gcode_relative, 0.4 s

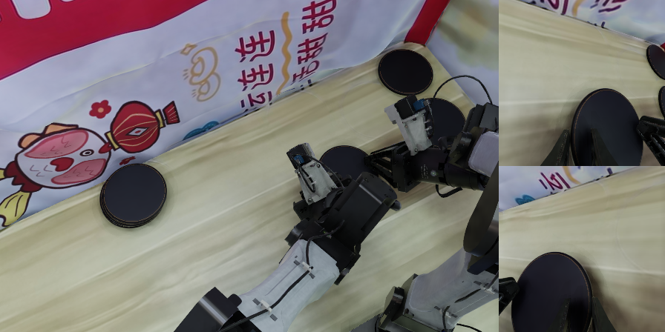R 260 -357 39, 67 41 -62, 15 -89 -43, 21. L 263 -255 46, 66 -39 -64, -11 -90 43, 22. Camera 54 5 817, 35 -19 -92, -47 -88 0

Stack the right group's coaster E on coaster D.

T1 G91 G1 X0.3 Y8.0 Z5.2 A0.2 B0.1 C0.1 S20.5
T2 G91 G1 X1.8 Y7.6 Z5.7 A-0.1 B0.3 C-0.3 S21.6
